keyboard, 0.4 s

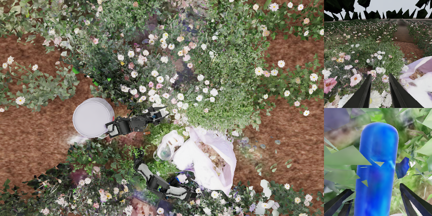R 117 1981 -586, -37 93 -6, -62 -20 76, 90. L 59 1451 -37, 92 21 34, 35 1 -94, 36. Camera 2015, 2 100 -2, 100 -2 0

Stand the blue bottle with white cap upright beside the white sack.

R> f1
